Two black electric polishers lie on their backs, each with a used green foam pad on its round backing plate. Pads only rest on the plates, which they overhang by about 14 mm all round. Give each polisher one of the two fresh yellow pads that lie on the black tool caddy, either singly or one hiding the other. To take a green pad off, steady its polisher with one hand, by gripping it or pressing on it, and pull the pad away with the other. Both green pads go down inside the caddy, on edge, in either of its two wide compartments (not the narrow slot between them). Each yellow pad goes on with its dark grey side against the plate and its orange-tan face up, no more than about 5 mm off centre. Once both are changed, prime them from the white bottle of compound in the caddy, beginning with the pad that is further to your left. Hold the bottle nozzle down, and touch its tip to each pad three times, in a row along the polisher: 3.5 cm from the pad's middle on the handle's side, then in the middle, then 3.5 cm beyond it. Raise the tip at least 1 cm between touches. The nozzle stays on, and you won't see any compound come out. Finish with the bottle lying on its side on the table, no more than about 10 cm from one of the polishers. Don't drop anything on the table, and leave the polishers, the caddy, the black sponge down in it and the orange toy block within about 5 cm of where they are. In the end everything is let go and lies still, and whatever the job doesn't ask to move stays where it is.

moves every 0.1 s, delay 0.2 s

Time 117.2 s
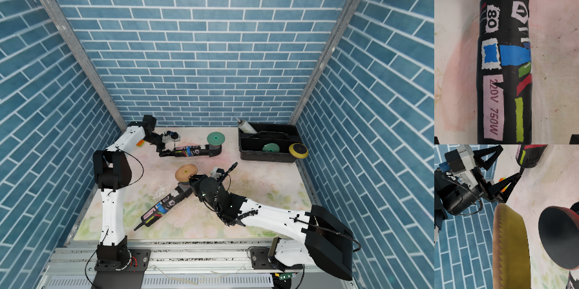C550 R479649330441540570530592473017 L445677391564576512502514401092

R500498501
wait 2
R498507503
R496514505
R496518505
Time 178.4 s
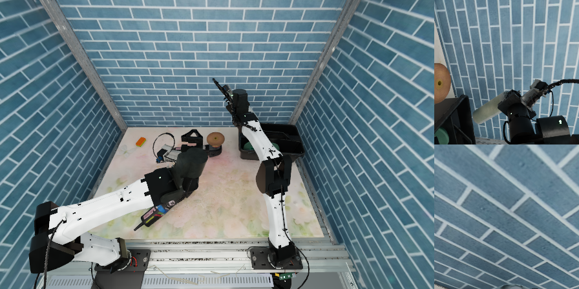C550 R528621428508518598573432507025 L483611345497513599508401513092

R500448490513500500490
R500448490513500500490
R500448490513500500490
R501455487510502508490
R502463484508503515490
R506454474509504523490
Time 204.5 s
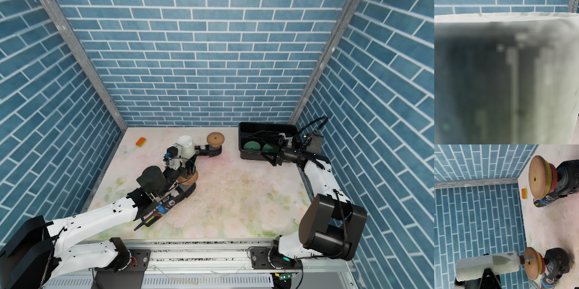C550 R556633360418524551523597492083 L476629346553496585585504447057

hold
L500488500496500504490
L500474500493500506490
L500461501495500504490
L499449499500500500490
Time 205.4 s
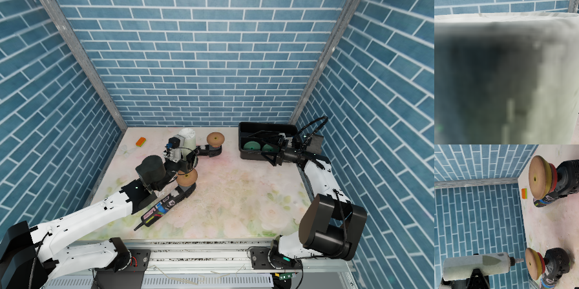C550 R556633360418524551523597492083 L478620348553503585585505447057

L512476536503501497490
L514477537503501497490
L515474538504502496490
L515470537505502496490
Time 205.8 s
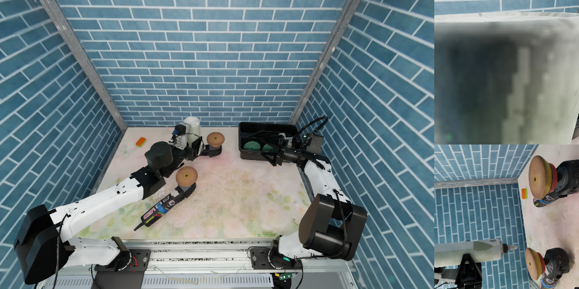C550 R556633360418524551523597492083 L482617360550503586586505450057

L515468536506502495490
L514467537506501495490
L515469538505501496490
L514470537505501496490
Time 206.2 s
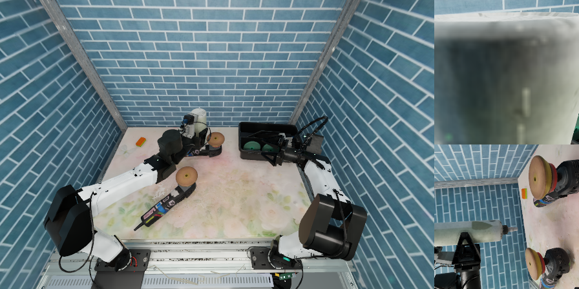C550 R556633360418524551523597492083 L488617375549503587587505450057

L513471536505501496490
L511472533504501497490
L510472529504502497490
L507472523504502497490
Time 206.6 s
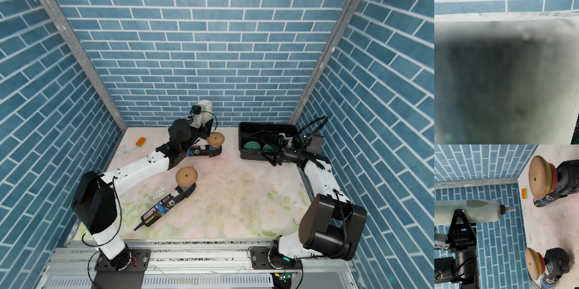C550 R556633360418524551523597492083 L493617387549502587587505451057

L504473514504502497490
L502478509504502497490
L501481506504502497490
L501482506505501497490
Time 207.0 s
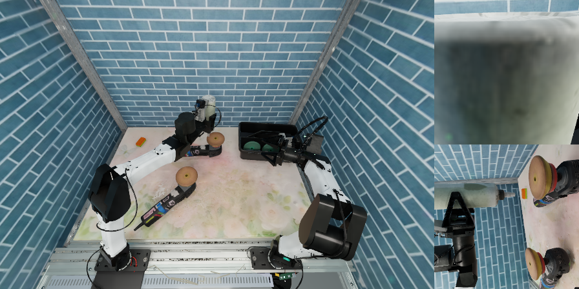C550 R556633360418524551523597492083 L496617394549503587587504451057

L501481507505501496490
L500477506506501496490
L500472506507501495490
L499469506508501494490
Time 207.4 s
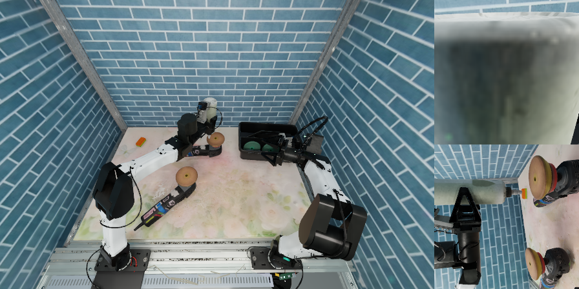C550 R556633360418524551523597492083 L497623396549506587587505451057

L499467506509501494490
L499465504509501494490
L498462503509501494490
L498459501509501494490
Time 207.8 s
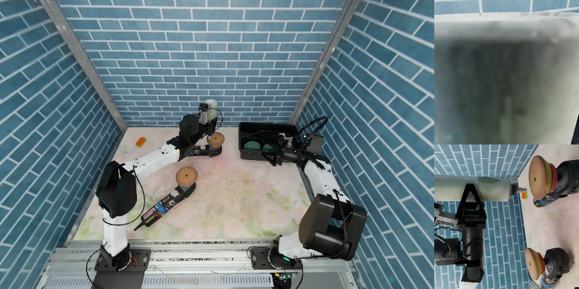C550 R556632360418524551523597492083 L498625398549508587587505451057

L498458501510501493490
L498459501509501494490
L498459501509501494490
L498460501509501494490
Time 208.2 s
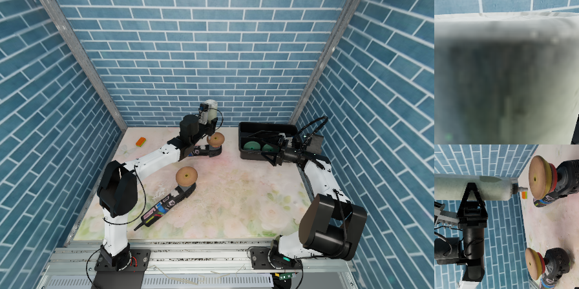C550 R556632360418524551523597492083 L498625398549508587587505451057

L498461501509501494490
L498462500509501494490
L497462500509501494490
L498462500509501494490
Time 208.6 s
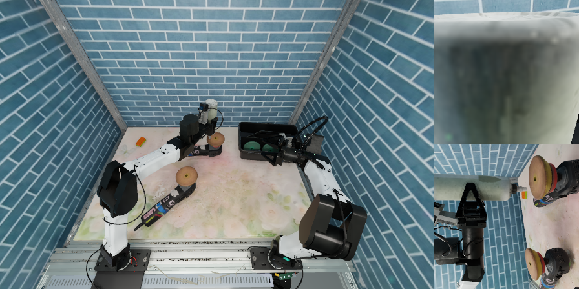C550 R556632360418524551523597492083 L498625398549507587587505451057

L498462500509501494490
L497462501509501494490
L498462500509501494490
L498462500509501494490
L497462501509501494490
L498462500509501494490
L498462500509501494490
L500500500500500500490
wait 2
L499495500
L499490500
L499479500504501497490
L498460500508501494490
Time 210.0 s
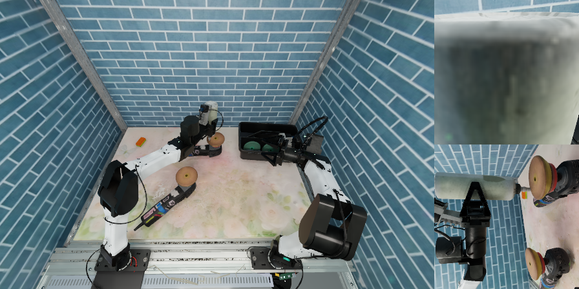C550 R556632360418524551523597492083 L498627398549509587587505451057

L497451500511501493490
L497451499510501493490
L497453499510501493490
L497455499510501493490
L497457499509501493490
L497457499509501493490
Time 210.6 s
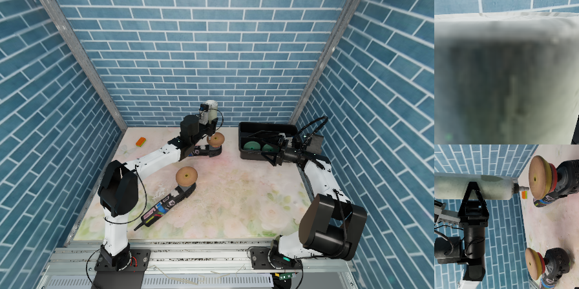C550 R556632360418524551523597492083 L498626398549508587587505451057

L497457499509501493490
L497457499509501494490
L497456499510501494490
L497460499509501494490
L497466498507501495490
L497469498506501495490
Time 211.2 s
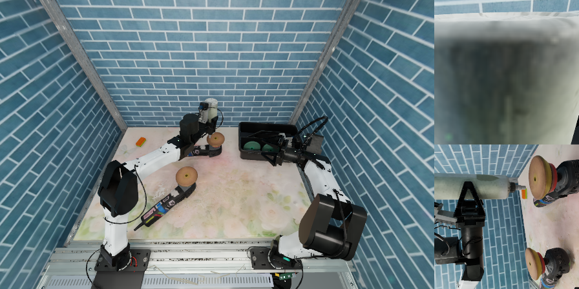C550 R556632360418524551523597492083 L498623399549505587587505451057

L497470498506501495490
L497470498506501496490
L497470498507501496490
L497470498506501496490
L497470498506501495490
L497469498506501495490
L497469498506501496490
L497469498507501496490
L497470498506501496490
L500500500500500500490
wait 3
L499491500502500499490
L497476498505500497490
L496469498506501495490
L497469498506501495490
L497470498506501496490
L497470498506501496490
L497470497506501496490
L497470497506501496490
L497470498506500496490
L497470497506500496490
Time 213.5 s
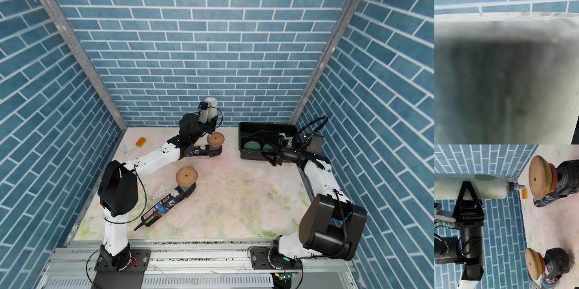C550 R556632360418524551523597492083 L498623399549505587587505450057

L497470498506500496490
L497470498506500495490
L497470497506500496490
L497470498506500496490
L497470498506500496490
L497470498506500496490
L497470497506500496490
L500500500500500500490
L500500500
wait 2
L497500498503500498490
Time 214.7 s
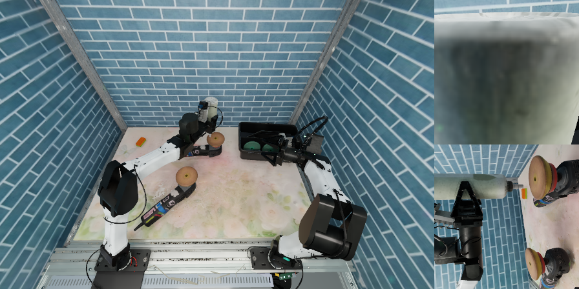C550 R556632360418524551523597492083 L498622399549504587587505450057

L495500496505500496490
L493500495506500496490
L492497494507500495490
L493492496506500496490
L495489497506500496490
L497489498505501497490
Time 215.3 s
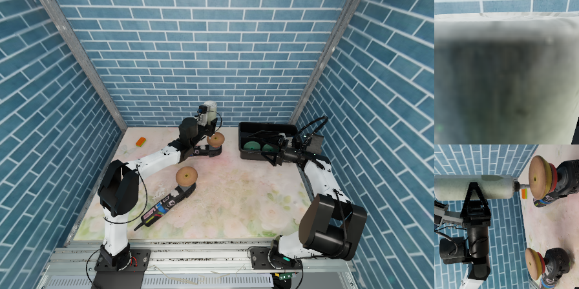C550 R556632360418524551523597492083 L497627398549502587587504451057

L498492498504501497490
L498498498502501499490
L499503499
L499507500499501500490
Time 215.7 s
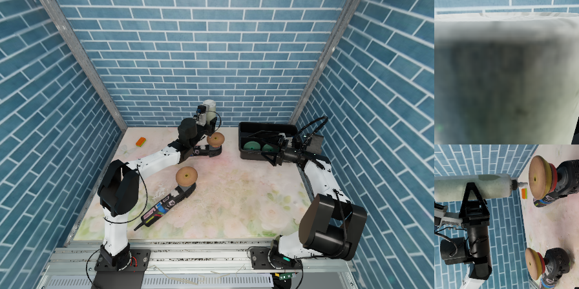C550 R556632360418524551523597492083 L497625398549498587587504451057

L499507500
L500506500
L500506500
L500506499
L500506499
L500506499
L500506500
L500506499
L500506500
L499506500
L499506500
L499506500
L500506500
L500509500
L500512500
L500513500
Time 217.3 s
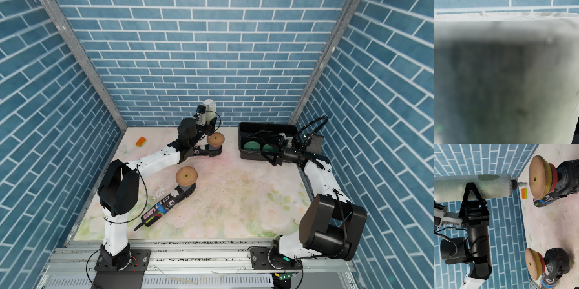C550 R556632360418524551523597492083 L497625399549498587587504451057

L500513500
L500512500
L500512501
L500510501
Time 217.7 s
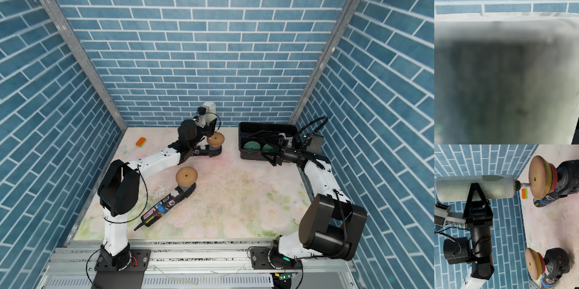C550 R556632360418524551523597492083 L497627398550499587587504451057

L501509502
L501507501
L501507501
L500507501
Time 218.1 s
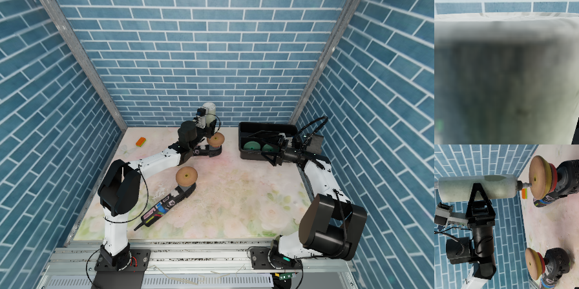C550 R556632360418524551523597492083 L497628398550498587587504450057

L501508501
L501508501
L501508501
L501508501
L501508501
L500507501
L500506501
L501506501
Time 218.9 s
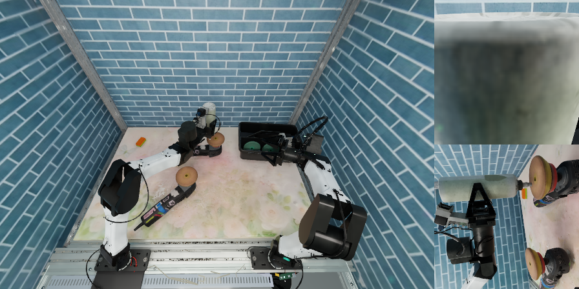C550 R556632360418524551523597492083 L497629398550498587587504451057

L500493501497500502490
L500479501495500503490
L502465501496500502490
L504452500499500500490
L505446498502500499490
L506447496502500498490
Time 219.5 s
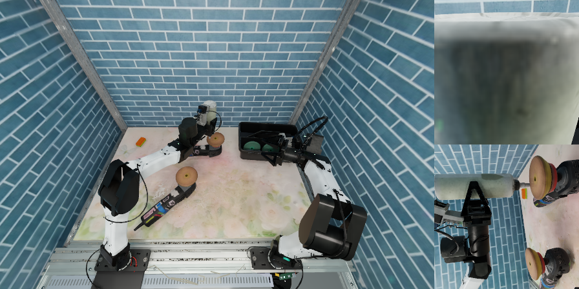C550 R556632360418524551523597492083 L497625399550501587587504450057

L510463496
L514479497
L516510497
L515535499497499502490
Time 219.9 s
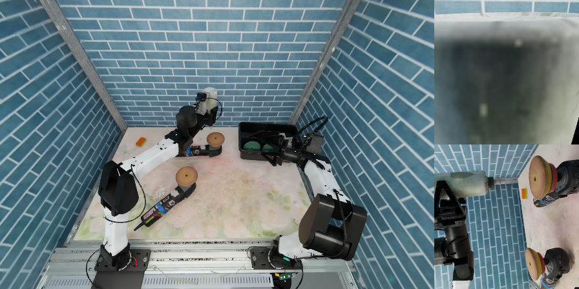C550 R556632360418524551523597492083 L499607400550494586587504450057

L511548501497499502490
L506548501
L503536500501498499490
L502518498503498497490
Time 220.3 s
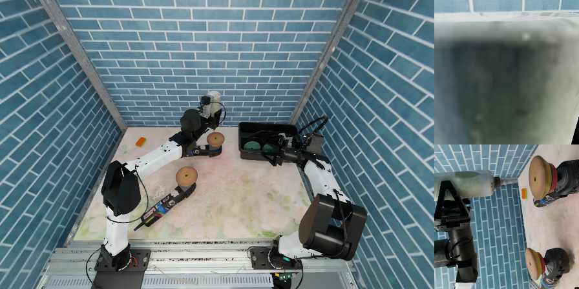C550 R556632360418524551523597492083 L502617399551498586586504449057

L502504498505498496490
L503498498505499497490
L504500499503499498490
L504506500
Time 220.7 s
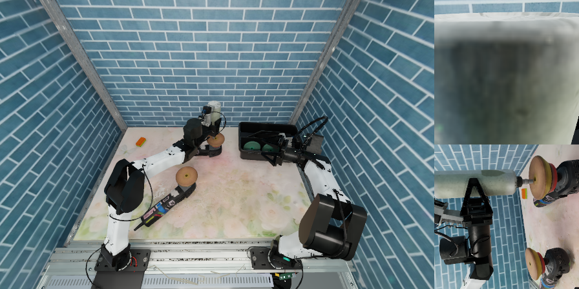C550 R556632360418524551523597492083 L502626399551498586586504449057

L504509500
L505512500
L505513500498499501490
L505512501
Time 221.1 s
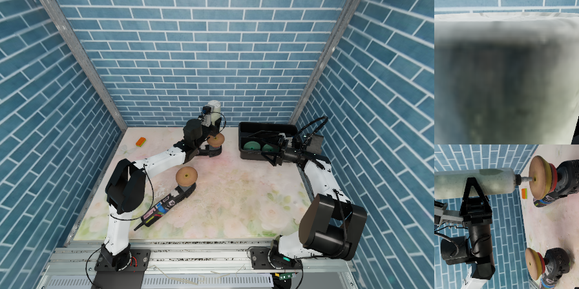C550 R556632360418524551523597492083 L503626399551497586586504450057

L504509500
L503507500
L503506499
L503506499
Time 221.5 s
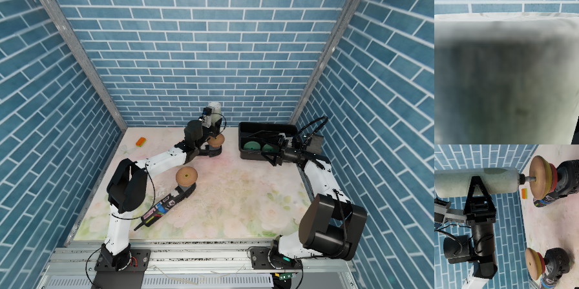C550 R556632360418524551523597492083 L503628400551498586586504449057

L503506499
L504505499
L503506499
L503506499
L503505499
L503505499
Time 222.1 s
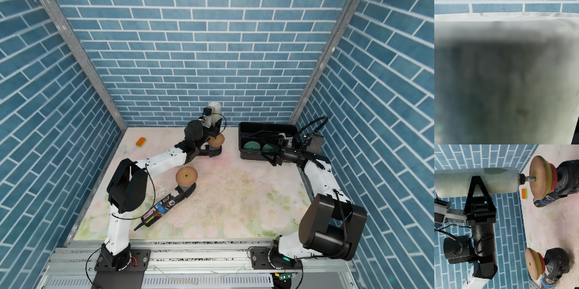C550 R556632360418524551523597492083 L503628400550498586586504450057

L503506499
L503505499
L503505499
L503492499497499502490
L503478499495499504490
L506465499496499503490
L508453498499500501490
L509450497501500499490
L509453496501499499490
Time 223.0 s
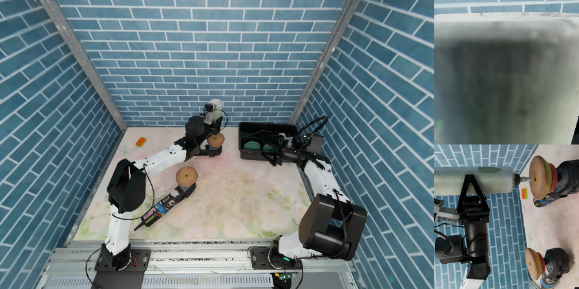C550 R556632360418524551523597492083 L505621400550499587586504450057

L514472497
L519491499497499502490
L519523500496499503490
L516546500495499504490
